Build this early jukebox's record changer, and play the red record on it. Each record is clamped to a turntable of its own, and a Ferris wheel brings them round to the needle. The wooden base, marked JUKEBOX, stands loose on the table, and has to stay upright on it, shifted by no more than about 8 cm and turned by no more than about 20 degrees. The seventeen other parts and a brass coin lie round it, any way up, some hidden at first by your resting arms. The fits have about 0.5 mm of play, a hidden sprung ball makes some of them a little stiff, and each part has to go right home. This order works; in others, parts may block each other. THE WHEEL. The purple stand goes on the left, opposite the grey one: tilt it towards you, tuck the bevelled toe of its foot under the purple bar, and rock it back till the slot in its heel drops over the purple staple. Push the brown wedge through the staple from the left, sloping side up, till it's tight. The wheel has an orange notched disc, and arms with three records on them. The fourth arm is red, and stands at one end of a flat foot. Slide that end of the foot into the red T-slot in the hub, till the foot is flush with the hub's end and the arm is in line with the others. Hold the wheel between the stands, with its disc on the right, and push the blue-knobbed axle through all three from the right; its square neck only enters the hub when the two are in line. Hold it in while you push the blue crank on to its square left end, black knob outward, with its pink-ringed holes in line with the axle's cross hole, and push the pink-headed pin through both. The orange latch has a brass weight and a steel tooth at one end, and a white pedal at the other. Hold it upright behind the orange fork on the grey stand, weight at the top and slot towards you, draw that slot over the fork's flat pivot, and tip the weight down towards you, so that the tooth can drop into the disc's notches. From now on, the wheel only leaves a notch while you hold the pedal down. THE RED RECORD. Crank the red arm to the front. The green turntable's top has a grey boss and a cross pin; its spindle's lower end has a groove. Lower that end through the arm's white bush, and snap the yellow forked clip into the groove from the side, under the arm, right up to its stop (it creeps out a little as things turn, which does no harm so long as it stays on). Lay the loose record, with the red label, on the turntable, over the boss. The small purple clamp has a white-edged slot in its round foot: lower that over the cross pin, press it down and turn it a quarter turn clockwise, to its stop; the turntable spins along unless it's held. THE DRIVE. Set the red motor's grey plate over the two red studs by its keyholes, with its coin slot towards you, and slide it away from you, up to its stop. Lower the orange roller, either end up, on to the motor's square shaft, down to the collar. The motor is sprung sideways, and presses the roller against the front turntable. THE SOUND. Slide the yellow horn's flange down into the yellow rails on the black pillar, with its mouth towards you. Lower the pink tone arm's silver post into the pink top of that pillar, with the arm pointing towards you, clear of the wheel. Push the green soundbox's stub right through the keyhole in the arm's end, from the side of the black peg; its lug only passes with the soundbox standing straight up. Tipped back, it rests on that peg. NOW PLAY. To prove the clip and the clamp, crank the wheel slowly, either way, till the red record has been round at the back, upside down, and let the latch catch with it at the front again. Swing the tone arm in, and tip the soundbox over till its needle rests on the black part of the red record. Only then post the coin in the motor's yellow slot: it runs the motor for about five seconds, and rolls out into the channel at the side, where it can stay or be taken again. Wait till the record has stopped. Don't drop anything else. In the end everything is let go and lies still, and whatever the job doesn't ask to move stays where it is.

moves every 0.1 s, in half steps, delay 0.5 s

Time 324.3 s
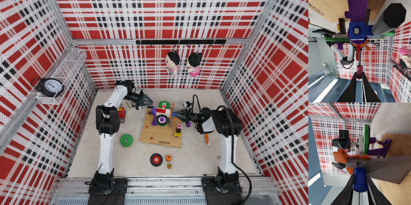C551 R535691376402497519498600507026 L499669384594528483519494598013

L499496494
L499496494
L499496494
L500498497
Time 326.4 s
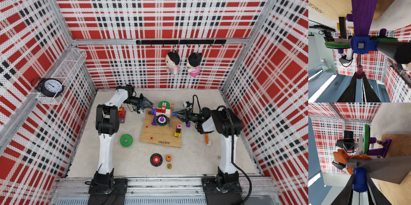C551 R535691376402497519498600507026 L499675383596520483517499598013

L496492502
L498494499
L500494497
hold
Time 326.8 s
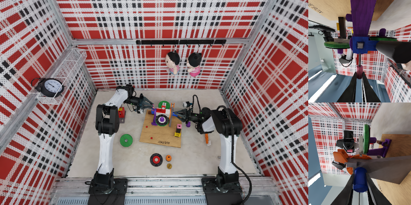C551 R535691376402497519498600507026 L499675383597520484517499599013

hold
L498506499
L498506499
L500506500
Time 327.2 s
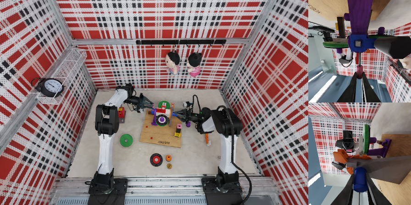C551 R535691376402497519498600507026 L499674384597521484517497599013

L500506500
L500510500
L500514500
L500516500
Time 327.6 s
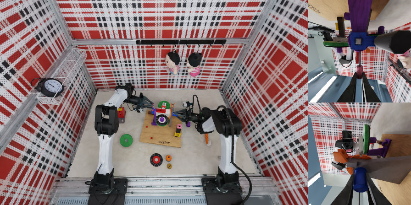C551 R535691376402497519498600507026 L499673384596522485517496599013

L500518500
L500516503
L500518503
L502516504
L500520503
L500516503
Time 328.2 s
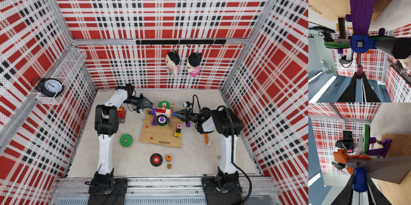C551 R535691376402497519498600507026 L499675383596522484517497599013

L500514503
L500512503
L500512503
L500512503
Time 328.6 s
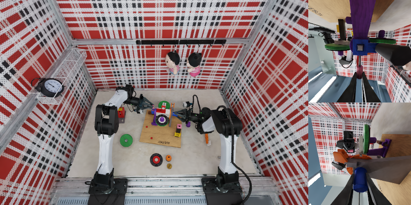C551 R535691376402497519498600507026 L499676383596522484517497599013

L500510503
L500510503
L500510503
L500514503
L500516503
L500522503
L500528503
L500528503
L500530503
L500536503
L500536503
L499542504
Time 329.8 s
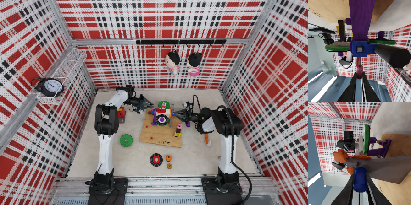C551 R535691376402497519498600507026 L499677383596522485517496599013

L501548506
L501548506501500506490
L502548504499500507490
L502548504498500509490
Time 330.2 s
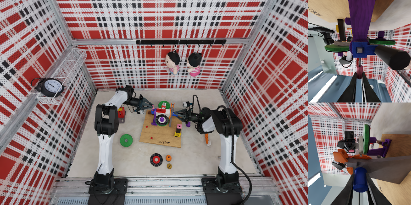C551 R535691376402497519498600507026 L499677383597519485516496599013

L503546503500502510490
L503546503500502513490
L503548503500502513490
L503548505500502513490
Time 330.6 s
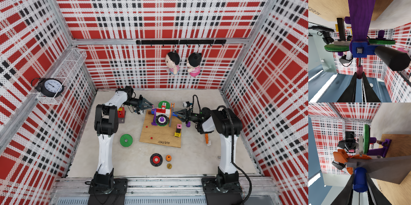C551 R535691376402497519498600507026 L498677383597517485516496599013

L503544505501502511490
L505544504501502511490
L503544503501502511490
L503544503501502511490
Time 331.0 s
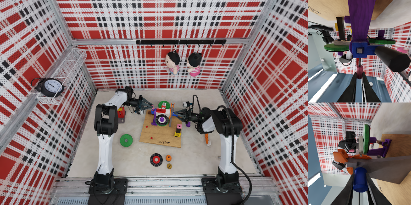C551 R535691376402497519498600507026 L498677383598515485515496599013

L500544503498500512490
L496546502497500513490
L494546501494500513490
L491546498491498514490
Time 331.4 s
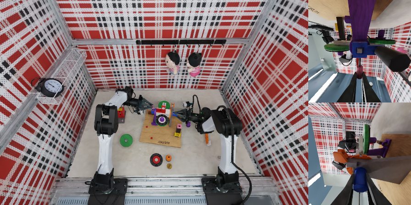C551 R535691376402497519498600507026 L498677383598515485515496599013

L492546501491498514490
L493546499491498514490
L494538501491498511490
L494524498491500508490
L494518498489500507490
L495512496491500505490
L495504496492498504490
L495504496495498503490
L495504496495498503490
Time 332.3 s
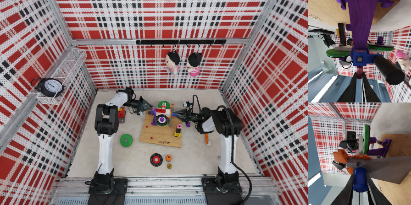C551 R535691376402497519498600507026 L498681383597520485516496599013

L498502499497500503490
L500498500500500500490
L500498500500500500514
L500498500500500500512
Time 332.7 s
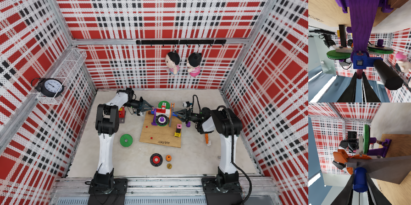C551 R535691376402497519498600507026 L498683383597520485516498599013

L500498500502500501510
L502490504
L503486505505500494500
L503486505504500493500
L503486505504500493500
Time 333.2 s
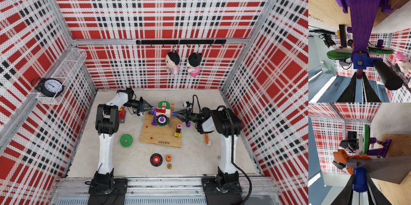C551 R535691376402497519498600507026 L498683383596522484516499599019

L503486505505500494500
L502488504505500494500
L502488504504500495500
L502490501
L502492501
L502494501
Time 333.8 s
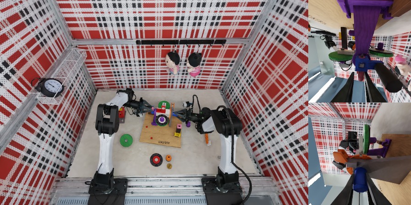C551 R535691376402497519498600507026 L498684383596523484516501599024

L500496500
hold
L486494504
L471492507
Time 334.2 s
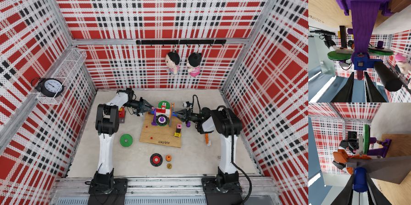C551 R535691376402497519498600507026 L498683383596522484516499599024

L459484513505500507500
L451488509505500512500
L466484506509500523500
L485484506515502533500
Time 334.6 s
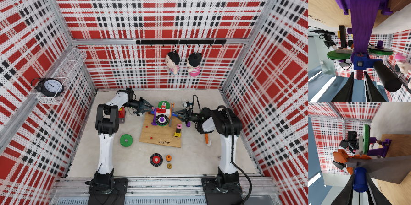C551 R535691376402497519498600507026 L498683383596521484516499599024

L491506511521502538512
L488520518527500540512
L483536517523498535506
L483536514524498528500
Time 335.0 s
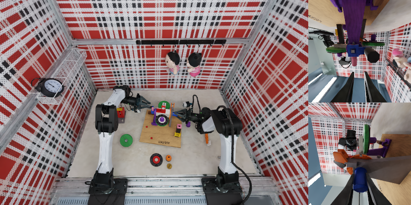C551 R535691376402497519498600507026 L493678388597523487514493599024

L484532510521498522500
L485524509519498518500
L488514508519500515500
L489508507518500512500
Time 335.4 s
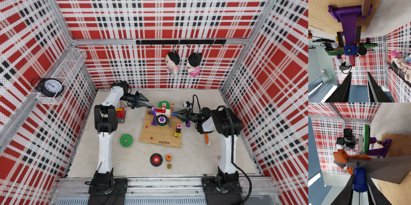C551 R535691376402497519498600507026 L490679391593536490515487598036

L491506505517500511500
L490508502517500511500
L489506504517500511500
L489500504515500510500
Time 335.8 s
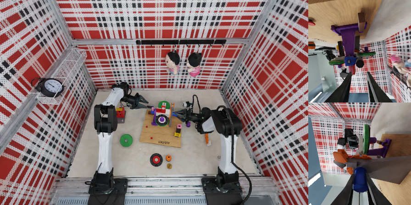C551 R535691376402497519498600507026 L489685392590544493516482597036

L489492504514500509500
L490490502512500507500
L490490500511500509500
L490490500511500509500
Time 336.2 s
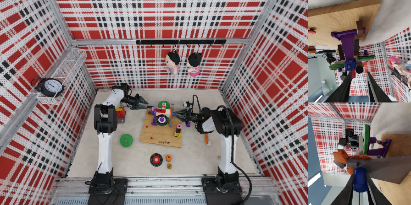C551 R535691376402497519498600507026 L489689393589546494517480597036

L491488498509500508500
L493488499511500506500
L494492501507500504500
L496500502
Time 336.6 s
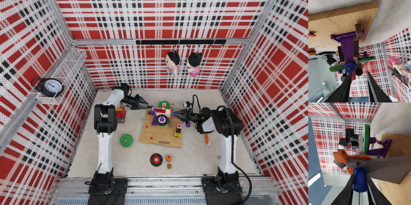C551 R535691376402497519498600507026 L489689393588546495517478596036

L499506502
L500506500
L500506500
L501506498
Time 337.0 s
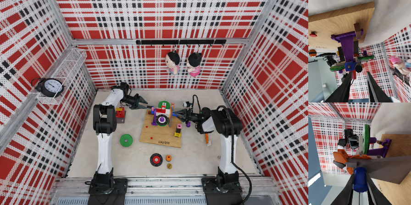C551 R535691376402497519498600507026 L488688393587549497517475595036

L513510497
L521514497
L527514496
L524504499
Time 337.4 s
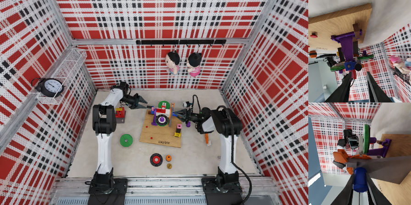C551 R535691376402497519498600507026 L487687393587550498517473595036

L528498500
L528494500
L527496499
L527496499
L527496499
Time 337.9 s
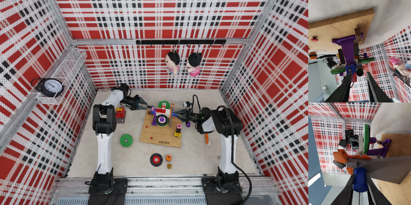C551 R535691376402497519498600507026 L488691393587550498517474595036

L523492498
L517490498
L513486497
L511484499
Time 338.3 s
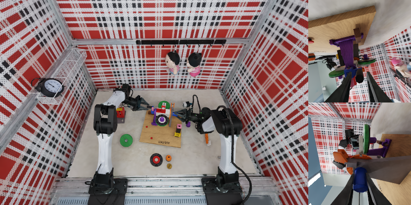C551 R535691376402497519498600507026 L491693393587550498517474595036

L510486498
L511486496
L510488498
L507492498
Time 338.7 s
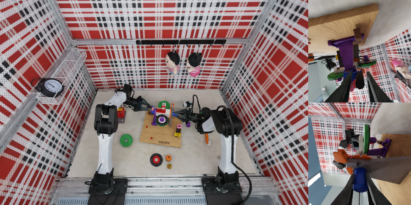C551 R535691376402497519498600507026 L492694393587550498517474595036

L504498498
hold
L500502500500500500464
L500502500500500500464
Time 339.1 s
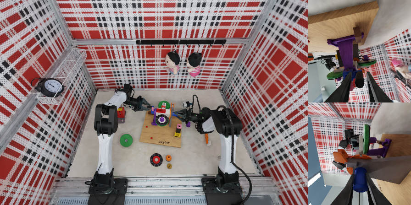C551 R535691376402497519498600507026 L493693393587550498517474595036

L500502500500500500484
L500502500500500500484
L500502500500500500484
hold
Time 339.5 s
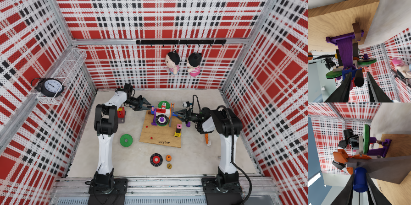C551 R535691376402497519498600507026 L493692393587550498517474595026

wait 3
R499498502501500498514
R499498502501500498512
R502498501501500498507
R515496507
R516496508504504498500
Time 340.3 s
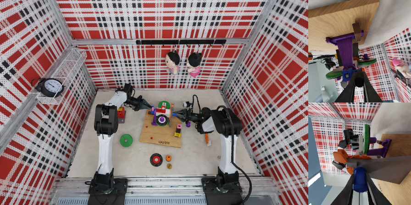C551 R535691376402497519498600507026 L493692393587550498517474595017

R514494509
R511492506
R506490502
R503490500
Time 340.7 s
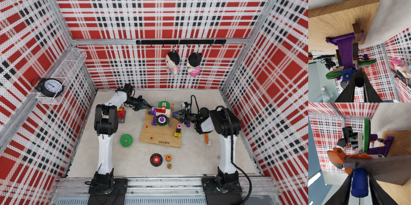C551 R532692375401497516498600506038 L493692393587550498517474595017

R500490500
R500490500
R500490500
R500492500
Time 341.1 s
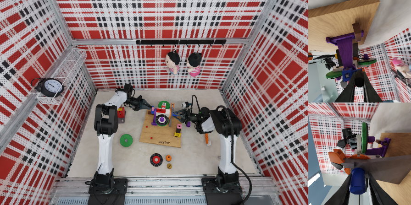C551 R534692376402498518499600506038 L493692393587550498517474595017

R500496500
hold
hold
hold
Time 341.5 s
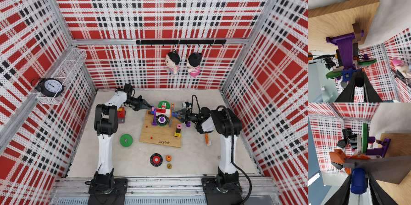C551 R534692376402498518499600507038 L493692393587550498517474595017

R517502496497500500500 L494498501
R534502494494500501500 L489498501
R561502496491502498500 L484490500
R579502492487504497500 L486482499
R556502489487502497500 L490482497
R546502494482504490500 L488474493
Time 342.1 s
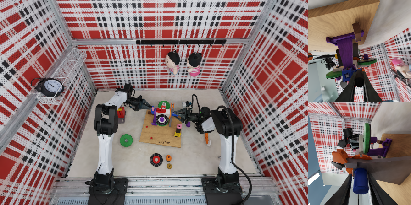C551 R534691376402498518499600508038 L493692393587550498517474595017

R540502502477508481500 L489466488
R540496473470508473500 L487460481
R548496449467508465500 L486458476
R536516444466506469500 L486468476
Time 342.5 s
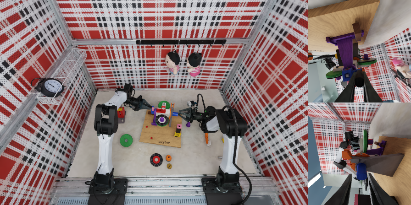C551 R544690378402499521500600506038 L493692393587550498517474595017

R538536422462502464490 L486476473
R545546405462498458490 L484484472
R540544414468496463494 L486486476
R548552410472494459500 L488492483
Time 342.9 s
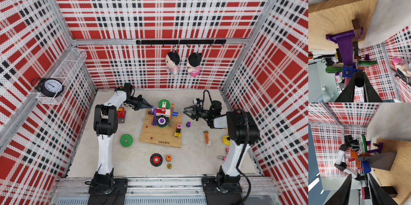C551 R551684378404507525508600503038 L493689392587550499517473595017

R554560410473492454500 L489496491
R540554424477490465500 L489496494
R543552426479490462500 L489496494
R547550427480488458500 L489496494
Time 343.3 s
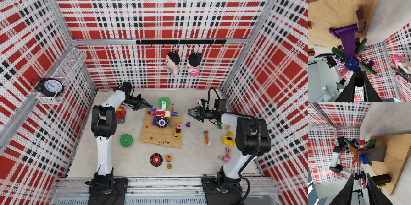C551 R557683372407523527522597494029 L493685389587550499517473595017

R540540442484490466500 L489496494
R548538441485490462500 L489498494
R554542438485490459500 L491498495
R543536445484492466500 L493498499
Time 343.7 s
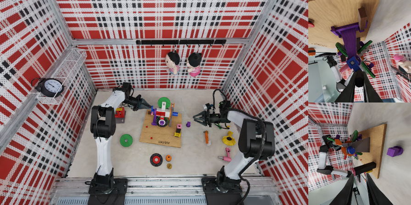C551 R565688363413543524541590487029 L492685388587550498517473595017

R548540441484492463500 L493498502
R552548434481492461500 L495500503
R542544439480494468500 L495500503
R545546433480494468500 L495500503
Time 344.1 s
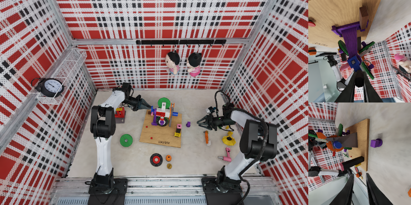C551 R573694357422560520558580486029 L492684387587549497518474595017

R541546435480494468500 L495500503
R542544433480496468500 L495500503
R529534446481496476500 L495500503
R525532451481496482500 L495500503
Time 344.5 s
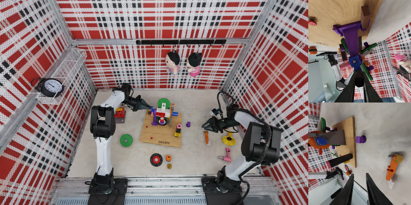C551 R581697352435574518573567487029 L492684386587549497518474595017

R521532453481496485500 L495500503
R519530451483498486500 L495500503
R514526455482498488500 L495500503
R512522461485498490500 L495500503
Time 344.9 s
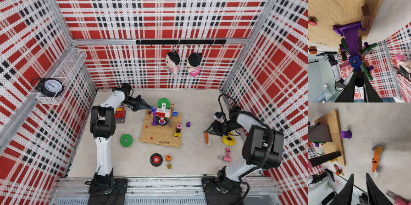C551 R588702347448584515583554486029 L492684386587549497518474595017

R511522462485498490500 L495500503
R511524462486498491500 L495500503
R511522462486498491500 L495500503
R508520465487500494500 L495500503
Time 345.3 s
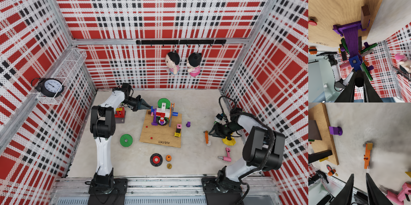C551 R592704344456589512588545486029 L492684386587549497518474595017

R503518468487500497500 L495500503
R497516472487500500500 L495500503
R494516472487500500500 L495500503
R493514474487500503500 L495500503
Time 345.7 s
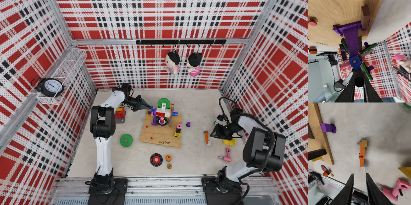C551 R595705342461592510591540486029 L492684386587549497518474595017

R493514474487500503500 L495500503
R492510478489500504500 L495500503
R494508482490500502500 L495500503
R496506486493500502500 L495500503
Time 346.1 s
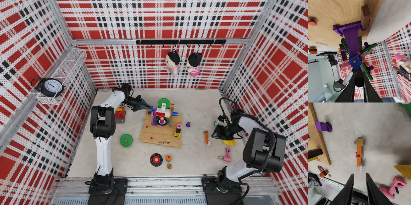C551 R596706341464593510592537486029 L492684386587549497518474595017

R496506492 L495500503
R498504496 L495500503
L495500503
L495500503
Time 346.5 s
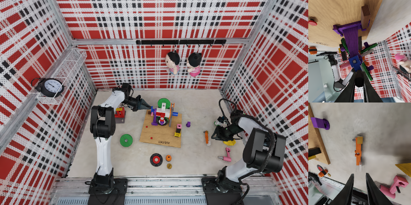C551 R596707339464593508592537485029 L492684386587549497518474595017

L495500503
L495500503
L495500503
L495500503
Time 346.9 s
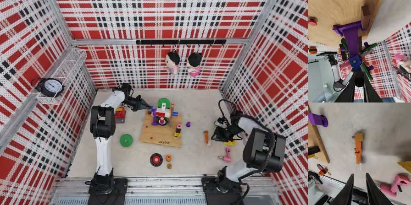C551 R595707338464593506592537484029 L492684386587549497518474595017

L495500503
R492516504 L495500503
R485530503 L495500503
R482538503502500501500 L495500503
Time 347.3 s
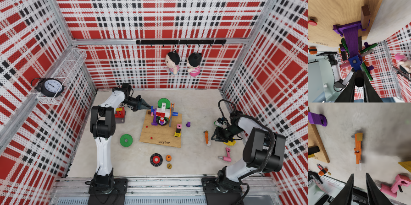C551 R595708338463593505592537484029 L492684386587549497518474595017

R484536507 L495500503
R489528514504502501500 L495500503
R490524515507504501500 L495500503
R490518512506504502500 L495500503
R488516511506502502500 L495500503
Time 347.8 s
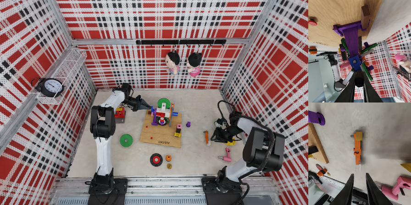C551 R595710337463593504591537484029 L492684386587549497518474595017

R487516513 L495500503
R485516511 L495500503
R487516510 L495500503
R490510510 L496500505
